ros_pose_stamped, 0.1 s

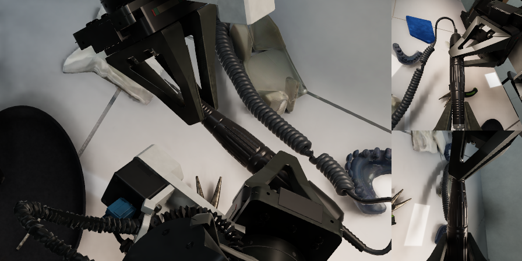R 207 -26 104, 84 26 -48, 52 -16 84, 23. L 231 52 108, -45 -77 -46, -86 24 46, 15. Camera -24 -77 753, 34 17 -93, 47 -88 1
right_pose: {position: {x: 0.2066, y: -0.0263, z: 0.1043}, orientation: {x: 0.611, y: 0.605, z: 0.452, w: 0.238}}
right_gripper: {position: 0.0225}
left_pose: {position: {x: 0.2308, y: 0.0522, z: 0.1080}, orientation: {x: 0.605, y: -0.602, z: 0.129, w: 0.505}}
left_gripper: {position: 0.0146}

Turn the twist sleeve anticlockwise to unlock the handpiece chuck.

right_pose: {position: {x: 0.2083, y: -0.0270, z: 0.1063}, orientation: {x: 0.547, y: 0.595, z: 0.489, w: 0.327}}
right_gripper: {position: 0.0000}
left_pose: {position: {x: 0.2317, y: 0.0522, z: 0.1060}, orientation: {x: 0.599, y: -0.607, z: 0.134, w: 0.504}}
left_gripper: {position: 0.0000}
